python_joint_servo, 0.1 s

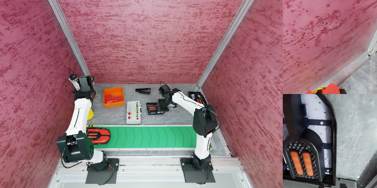R joints 26 114 93 -58 -12 109, 366 -86 103, 8 27 -96, -98 -13 -12, 16. L joints 10 84 80 -30 -40 -20, 388 481 318, 51 74 -43, 80 -59 -6, 19. Camera -120 67 892, 64 -1 -77, -1 -100 1
right.servo_j([0.457, 1.988, 1.622, -1.004, -0.218, 1.901])
right.gripper.move(0.016)
left.servo_j([0.167, 1.474, 1.397, -0.520, -0.703, -0.350])
left.gripper.move(0.019)

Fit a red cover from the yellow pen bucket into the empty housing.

left.servo_j([0.156, 1.454, 1.396, -0.542, -0.725, -0.372])
left.gripper.move(0.000)
